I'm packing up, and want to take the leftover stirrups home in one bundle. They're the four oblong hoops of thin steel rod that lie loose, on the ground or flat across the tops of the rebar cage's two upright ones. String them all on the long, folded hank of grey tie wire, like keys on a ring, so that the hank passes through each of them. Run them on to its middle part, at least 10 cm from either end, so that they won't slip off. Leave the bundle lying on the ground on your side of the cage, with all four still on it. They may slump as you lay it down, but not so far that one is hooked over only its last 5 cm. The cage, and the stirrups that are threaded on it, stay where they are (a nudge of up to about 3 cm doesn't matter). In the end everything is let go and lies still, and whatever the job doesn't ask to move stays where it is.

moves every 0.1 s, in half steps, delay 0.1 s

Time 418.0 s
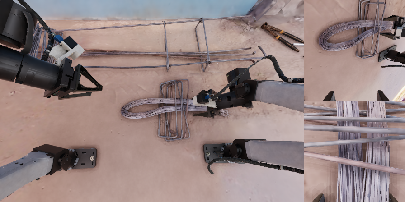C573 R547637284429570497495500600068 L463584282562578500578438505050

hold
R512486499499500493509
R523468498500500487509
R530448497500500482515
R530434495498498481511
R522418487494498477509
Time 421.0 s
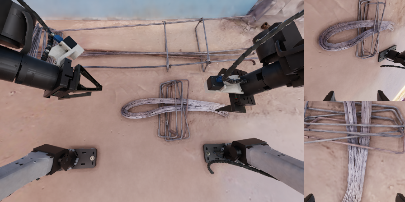C573 R553602285459591497496501600089 L463584282562578500578438505050

hold
hold
hold
hold
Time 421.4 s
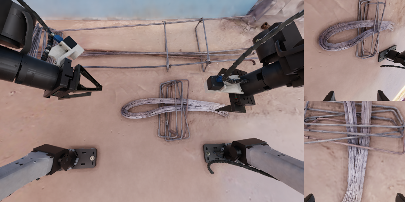C573 R553602285459591497496501600089 L463584282562578500578438505050

hold
hold
hold
hold
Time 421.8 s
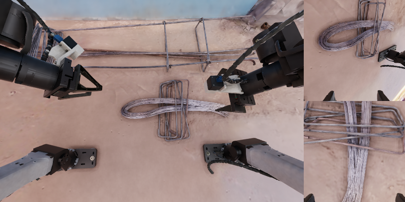C573 R553602285459591497496501600089 L463584282562578500578438505050

done
